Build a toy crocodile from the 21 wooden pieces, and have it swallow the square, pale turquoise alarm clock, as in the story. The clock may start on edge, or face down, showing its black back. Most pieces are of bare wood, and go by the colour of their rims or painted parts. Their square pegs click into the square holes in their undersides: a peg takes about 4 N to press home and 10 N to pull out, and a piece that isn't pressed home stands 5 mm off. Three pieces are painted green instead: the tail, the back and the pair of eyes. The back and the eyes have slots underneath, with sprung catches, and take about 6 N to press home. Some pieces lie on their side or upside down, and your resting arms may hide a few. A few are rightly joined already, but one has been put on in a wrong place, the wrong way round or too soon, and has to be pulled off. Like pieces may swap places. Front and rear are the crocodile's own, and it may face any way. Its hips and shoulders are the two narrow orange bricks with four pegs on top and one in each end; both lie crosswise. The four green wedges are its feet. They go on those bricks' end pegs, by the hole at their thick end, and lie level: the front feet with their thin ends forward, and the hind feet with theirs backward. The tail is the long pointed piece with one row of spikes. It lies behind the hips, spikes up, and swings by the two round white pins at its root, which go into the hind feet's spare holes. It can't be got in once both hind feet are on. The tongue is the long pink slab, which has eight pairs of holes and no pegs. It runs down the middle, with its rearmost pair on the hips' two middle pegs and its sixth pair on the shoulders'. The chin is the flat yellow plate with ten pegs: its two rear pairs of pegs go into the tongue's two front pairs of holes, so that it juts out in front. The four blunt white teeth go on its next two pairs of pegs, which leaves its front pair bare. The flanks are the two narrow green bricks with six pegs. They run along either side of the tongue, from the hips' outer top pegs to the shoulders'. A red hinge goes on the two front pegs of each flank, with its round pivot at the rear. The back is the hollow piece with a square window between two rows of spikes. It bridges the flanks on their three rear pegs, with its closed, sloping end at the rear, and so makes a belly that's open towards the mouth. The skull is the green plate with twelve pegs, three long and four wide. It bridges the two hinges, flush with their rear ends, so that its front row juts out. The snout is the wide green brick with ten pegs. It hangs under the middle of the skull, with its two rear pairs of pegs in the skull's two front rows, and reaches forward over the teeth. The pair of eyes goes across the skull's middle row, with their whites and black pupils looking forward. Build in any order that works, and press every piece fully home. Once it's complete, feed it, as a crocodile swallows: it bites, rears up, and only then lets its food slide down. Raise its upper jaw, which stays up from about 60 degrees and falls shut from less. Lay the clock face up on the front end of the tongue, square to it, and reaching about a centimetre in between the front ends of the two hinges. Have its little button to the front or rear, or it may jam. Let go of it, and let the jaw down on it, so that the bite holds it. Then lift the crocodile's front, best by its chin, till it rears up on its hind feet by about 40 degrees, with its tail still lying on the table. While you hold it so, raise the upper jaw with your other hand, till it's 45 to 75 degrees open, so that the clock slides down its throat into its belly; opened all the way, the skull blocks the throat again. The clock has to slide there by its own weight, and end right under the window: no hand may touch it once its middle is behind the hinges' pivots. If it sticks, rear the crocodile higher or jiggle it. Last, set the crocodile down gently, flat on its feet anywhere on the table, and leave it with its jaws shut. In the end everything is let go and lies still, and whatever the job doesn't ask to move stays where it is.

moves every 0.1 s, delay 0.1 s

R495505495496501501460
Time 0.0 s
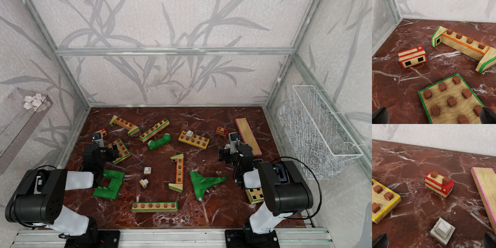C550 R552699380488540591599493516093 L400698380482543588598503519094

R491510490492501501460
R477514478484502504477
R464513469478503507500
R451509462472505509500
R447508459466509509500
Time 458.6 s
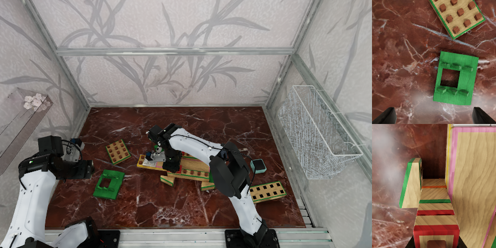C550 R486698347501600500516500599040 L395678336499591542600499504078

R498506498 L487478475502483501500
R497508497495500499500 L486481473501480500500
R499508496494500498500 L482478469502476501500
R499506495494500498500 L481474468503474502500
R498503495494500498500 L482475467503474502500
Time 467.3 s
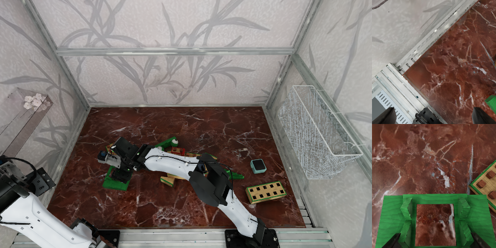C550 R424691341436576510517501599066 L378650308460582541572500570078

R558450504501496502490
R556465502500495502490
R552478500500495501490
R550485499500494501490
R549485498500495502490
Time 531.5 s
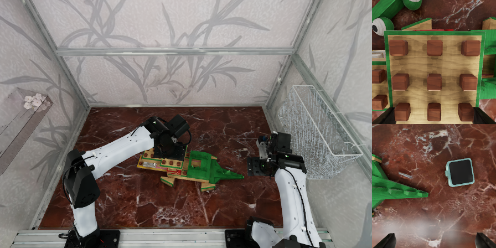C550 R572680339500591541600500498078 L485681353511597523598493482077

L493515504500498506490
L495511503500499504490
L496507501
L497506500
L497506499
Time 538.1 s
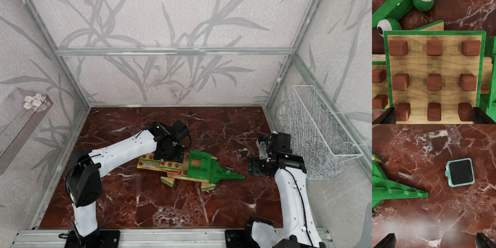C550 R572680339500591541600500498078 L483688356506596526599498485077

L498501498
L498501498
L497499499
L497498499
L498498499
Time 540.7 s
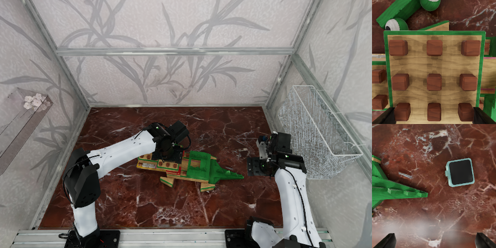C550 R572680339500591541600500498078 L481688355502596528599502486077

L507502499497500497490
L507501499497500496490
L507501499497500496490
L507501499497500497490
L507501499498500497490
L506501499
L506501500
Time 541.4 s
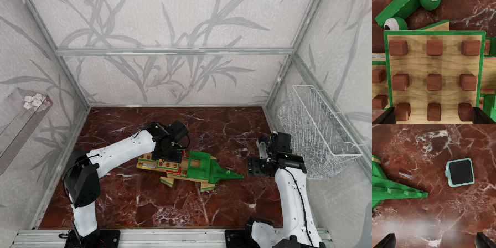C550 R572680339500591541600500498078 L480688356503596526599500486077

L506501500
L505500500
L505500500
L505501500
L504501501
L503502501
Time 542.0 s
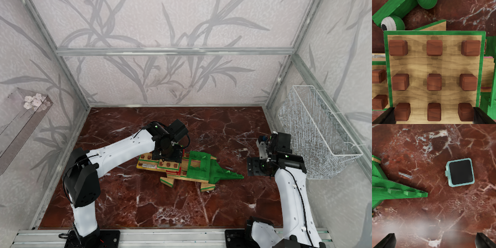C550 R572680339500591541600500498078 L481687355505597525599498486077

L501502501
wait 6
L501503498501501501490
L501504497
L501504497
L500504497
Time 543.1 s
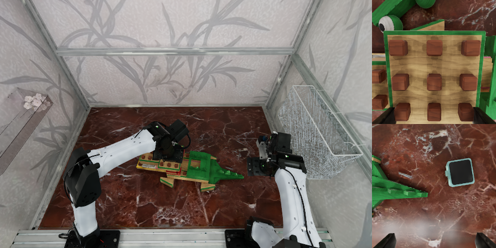C550 R572680339500591541600500498078 L482688355505597525599498486077

L499503498
L499503498
L498503498
L498503498
L498503498
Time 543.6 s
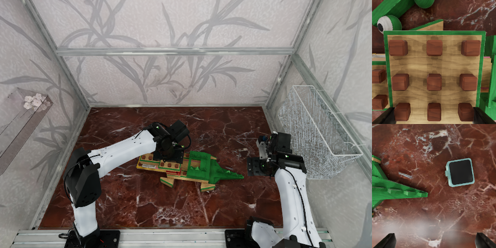C550 R572680339500591541600500498078 L482688355505597525599498486077

L497501498
L497499499
L498498499
L498498499
L499498500
L499498500
L499498500
L499498499
L499498500
L499498500
L498500500501500501490
L497502499
L496503499
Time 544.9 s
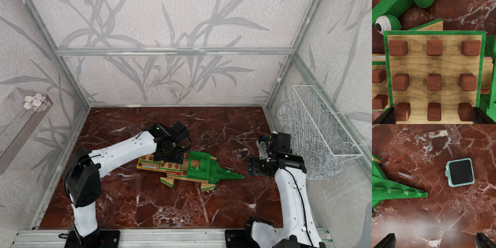C550 R572680339500591541600500498078 L482689355505597526599498486077

L495505499
L495503500
L496503500
L496503499
L496503500
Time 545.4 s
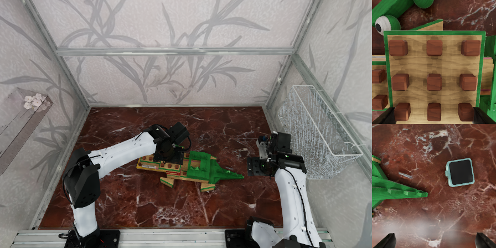C550 R572680339500591541600500498078 L482690355506596527599498486077

L495503500
L495503500
L496503499
L496503499
L496503500
L496503499
L496503499
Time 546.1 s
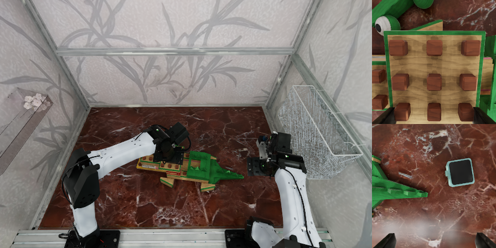C550 R572680339500591541600500498078 L482690355506596527599498486077

L496503499
L496503500
L497503499
L497503499
L497503498
L497503499
L497503498
L497502498
L498502498
L498502498
L498502499
L497502499
L493510493496500505490
L488518488492500507490
L464550459476500521490
L439582431460501534490
L441580431460501534490
L442575433461501533490
L500500500500500500490
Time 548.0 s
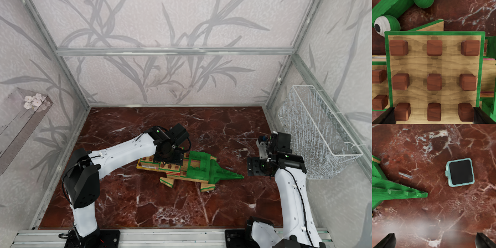C550 R572680339500591541600500498078 L482691355506596528599498486077

L500500500500500500490
L499502499
L498504498
L499501497
L499499497
L499496497498499500490
L499493498497498499490
L499493497
L499493498
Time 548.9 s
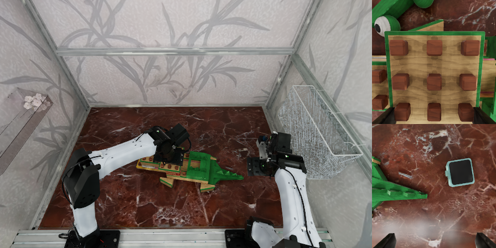C550 R572680339500591541600500498078 L482691355505596528599499485077

L500493498
L501493499
L501494499
L501494499
L502494500
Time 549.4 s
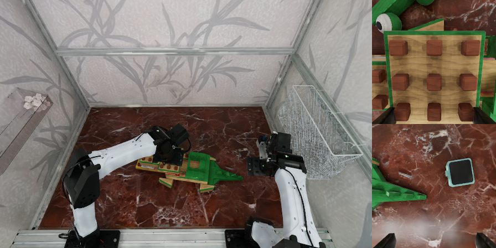C550 R572680339500591541600500498078 L482691354504596527599500485077

L504494502500498497490
L505494504501499497490
L506494505502499496490
L507494505503499496490
L507495505503499496490
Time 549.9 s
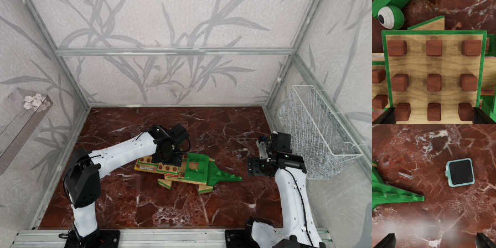C550 R572680339500591541600500498078 L480691353502597523599501485077

L507495505503499496490
L505497503502499497490
L502500501501499499490
L500503499499499500490
L498505497498500501490
L498505497498500501518
L498505498498500501518
L499505498498500501516
L503504501
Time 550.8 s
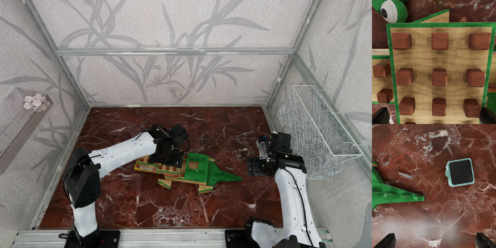C550 R572680339500591541600500498078 L478691351499598520599504485093

L507504503
L508504504502500497500
L506501502
L504498500501500499500
L502490497500500500500
L501481494499500500500
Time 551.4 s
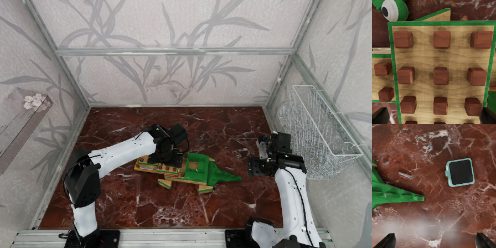C550 R572680339500591541600500498078 L478691351500598520599503486093

L499473503497504499500
L496470512494508498500
L492480524493514497500
L487496533492518498500
L487509530491520500500
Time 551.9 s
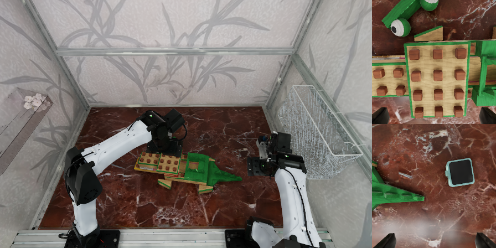C550 R572680339500591541600500498078 L478678358506598519598497482093

L492511531493523498460
L496507533496526495460
L497504527498523494467
L496503530500524492488
L496504532502526491494
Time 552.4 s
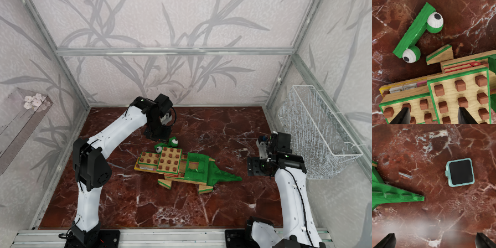C550 R572680339500591541600500498078 L472680373513598512592492463046

L500505525502522492500
L498506529503523491500
L499506532504525490500
L503505526504521491500
L500512527505521491500
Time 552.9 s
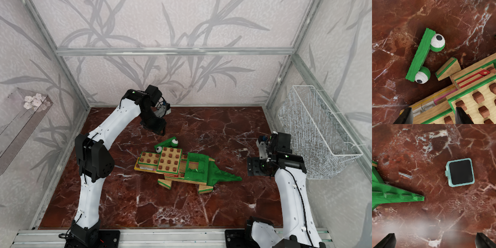C550 R572680339500591541600500498078 L469679386526596511581485443043

L501518527505524491500
L505516525505521491500
L505528517503518493500
L504536504501516495500
L506539501500515496500
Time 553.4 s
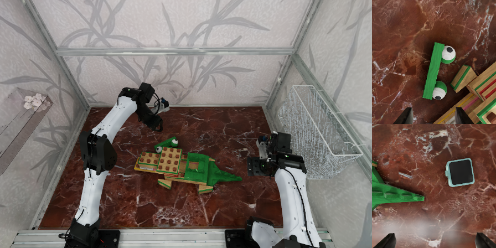C550 R572680339500591541600500498078 L466686394535594508567481428043

L506534502501513496500
L507525507501509496500
L507526505499506497500
L507527503496504499500
L507524502496504499500
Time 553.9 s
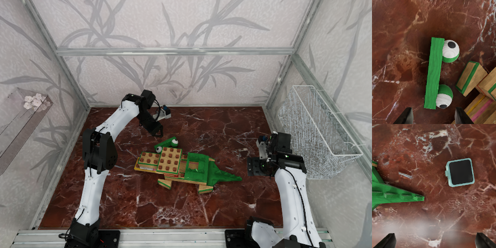C550 R572680339500591541600500498078 L466696393536593502560479423043

L507519502497503499500
L507515499497503499500
L507513498497503499500
L507514499496503499500
L506515498496503500500
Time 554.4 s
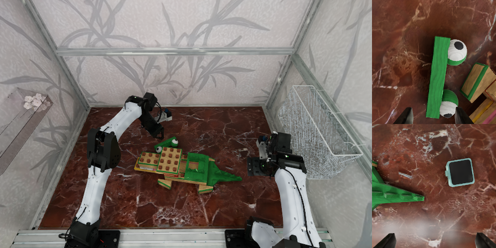C550 R572680339500591541600500498078 L467701394534594499560477423043

L506513497496503499500
L505511495497503499500
L505508497498503499500
L506507497498503499500
L505506498499503499500
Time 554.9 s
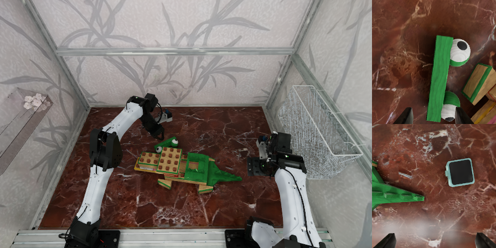C550 R572680339500591541600500498078 L467703394534594497560476424043

L505507498499503499500
L504507498
L504506497
L503504498
L503501498
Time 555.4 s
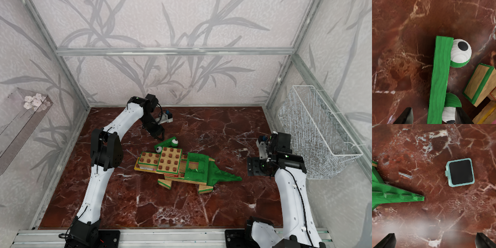C550 R572680339500591541600500498078 L467704394534594495559475423043

L502500498
L502501498
hold
hold
hold
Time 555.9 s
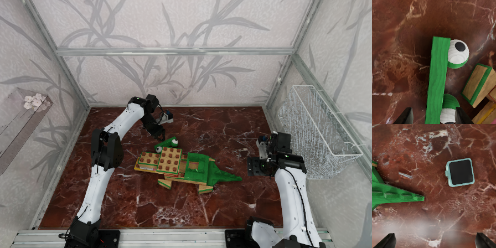C550 R572680339500591541600500498078 L468705394534594494558474423043

hold
L500498502
L500498502
L500498502
L496494496501501499515
L492491491501502499515
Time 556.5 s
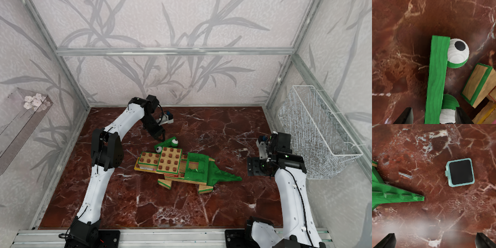C550 R572680339500591541600500498078 L468705393534594494558474423046

L492489491501503500509
L493480494505504499500
L495475496507504498500
L493477494506504498500
L493479496506504498500
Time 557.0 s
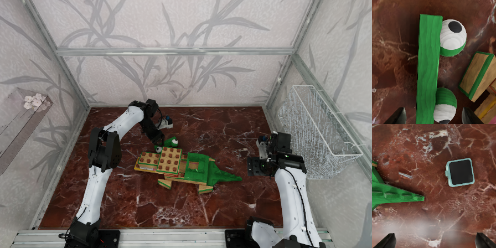C550 R572680339500591541600500498078 L466708388533594489555472422058

L494482497506504498500
L493484496505504498500
L493484496505504498500
L494482499505503498500
L495482502505502498500
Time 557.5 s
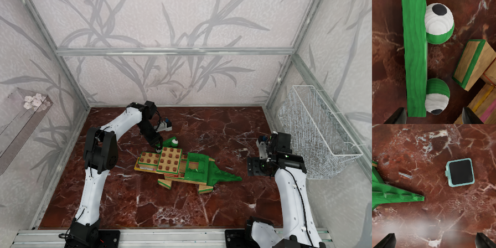C550 R572680339500591541600500498078 L464708384532594488551472418058

L496482504505500498500
L496483504504500498500
L495483503504499498500
L495482503504499498500
L496484503504499499500
